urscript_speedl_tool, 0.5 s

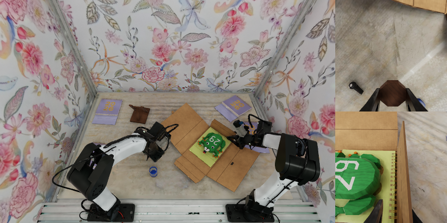R 358 828 506, -60 59 53, 67 2 74, 26. L -52 827 394, 16 97 18, 70 2 -71, 34. Camera 878, 1 77 64, 100 -1 0

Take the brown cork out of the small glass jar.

speedl(in_tool([0.000, 0.000, 0.000, 0.00, 0.00, 0.00]), a=5) # right
rq_move(184) # right
speedl(in_tool([-0.007, -0.003, 0.029, -0.02, -0.02, 0.00]), a=5) # left
rq_move(176) # left
